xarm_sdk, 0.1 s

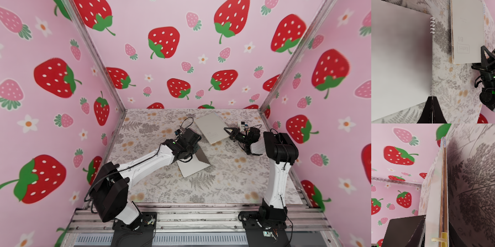R 511 -222 45, 66 74 -13, 9 -25 -96, 25. L 316 20 141, 49 -35 -80, 35 -76 55, 2. Camera -51 64 799, 64 0 -77, -1 -100 0
right.set_servo_cartesian([510.6, -222.0, 45.3, -97.7, -13.6, -39.8])
right.set_gripper_position(220)
left.set_servo_cartesian([316.0, 19.9, 140.6, 145.4, -14.8, 34.5])
left.set_gripper_position(17)

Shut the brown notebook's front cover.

right.set_servo_cartesian([510.5, -222.0, 45.3, -97.7, -13.6, -39.6])
right.set_gripper_position(0)
left.set_servo_cartesian([316.1, 18.9, 142.8, 145.0, -14.8, 34.1])
left.set_gripper_position(0)
